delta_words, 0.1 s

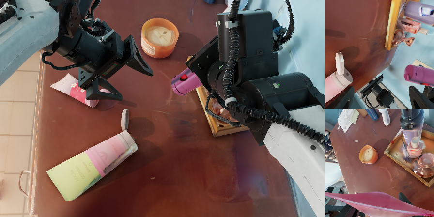R 160 492 372, -1 70 71, 73 49 -47, 55. L 25 565 370, 76 64 -8, 64 -73 27, 79. Camera 699, 13 86 49, 99 -15 0

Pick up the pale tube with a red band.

R right 15 down 10 away 25 tipnear 4 cw 11 tipright 4 close 8 L left 27 down 21 away 17 tipnear 6 ccw 9 tipleft 13 close 1
